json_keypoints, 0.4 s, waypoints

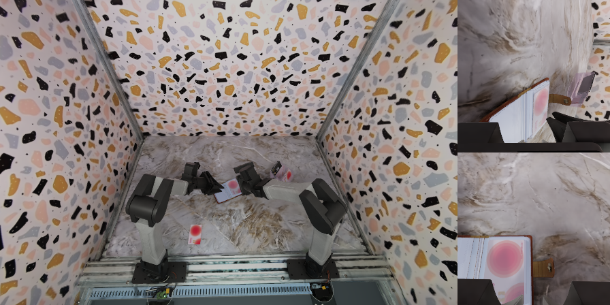R 358 -57 25, 63 22 -74, 38 -93 5, 23. L 348 65 46, 36 -75 -56, 26 -50 83, 22. Camera -133 61 883, 66 -4 -75, -3 -100 3
{"right": {"points": [282.0, -82.7, 114.3, 349.7, -36.4, 24.0, 366.0, -76.7, 26.1]}, "left": {"points": [305.0, 155.0, 113.0, 353.4, 54.9, 63.2, 342.4, 76.0, 28.1]}}

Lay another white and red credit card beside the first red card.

{"right": {"points": [273.8, -73.1, 107.8, 337.4, -21.8, 17.2, 355.2, -62.0, 17.6]}, "left": {"points": [304.8, 155.0, 112.9, 353.4, 54.9, 63.2, 342.4, 76.0, 28.1]}}
